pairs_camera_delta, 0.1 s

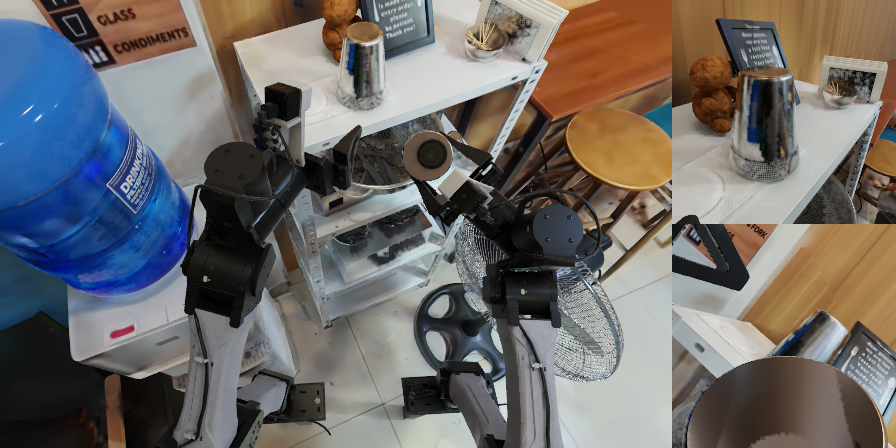R 134 -98 548, -71 -69 13, 63 -70 -35, 63. L -14 -138 522, 50 -76 43, 86 39 -32, 89. Camera 458, -2 -50 -87

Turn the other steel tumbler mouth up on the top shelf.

R: position x=+17 y=-10 z=+0 rotation rx=-14.9 ry=-6.8 rz=+4.2 grip=-41 | L: position x=-1 y=-26 z=-2 rotation rx=+7.1 ry=-1.1 rz=-4.8 grip=+1
